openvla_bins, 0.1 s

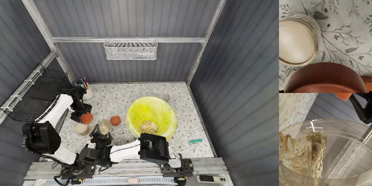R -231 224 734, -16 -65 74, -52 -58 -62, 84. L -377 165 818, 0 65 76, 40 -69 60, 84. Camera 883, 0 -65 -76

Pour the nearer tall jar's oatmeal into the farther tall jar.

127 128 128 129 133 122 191 128 128 128 128 128 128 191
